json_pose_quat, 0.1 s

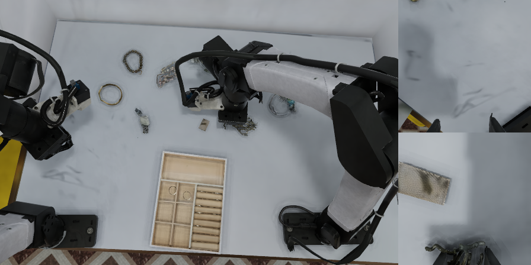R 276 -99 13, 1 0 -100, 100 -10 1, 30. L 180 265 132, 11 -11 -99, -71 -70 0, 40. Camera -1 2 702, 32 -3 -95, -1 -100 3
{"right": {"position": [0.276, -0.099, 0.013], "rotation": [0.005, 0.741, 0.671, 0.002], "gripper": 0.030}, "left": {"position": [0.180, 0.265, 0.132], "rotation": [0.031, 0.920, -0.384, 0.071], "gripper": 0.040}}

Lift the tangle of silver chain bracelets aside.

{"right": {"position": [0.274, -0.100, 0.010], "rotation": [0.002, 0.744, 0.668, -0.006], "gripper": 0.000}}
